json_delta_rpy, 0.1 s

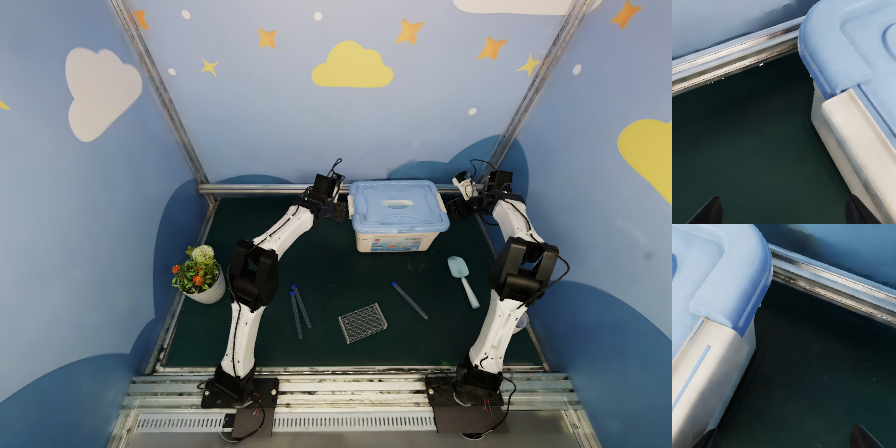R 561 -389 163, 66 28 -70, 42 -91 3, 69. L 549 46 168, 67 -29 -69, -40 -92 -1, 70. Camera -119 50 884, 64 -1 -77, -1 -100 0

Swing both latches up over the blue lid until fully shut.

{"right": {"grip": 0.73}, "left": {"position": {"x": -0.1, "y": -2.8, "z": 0.7}}}
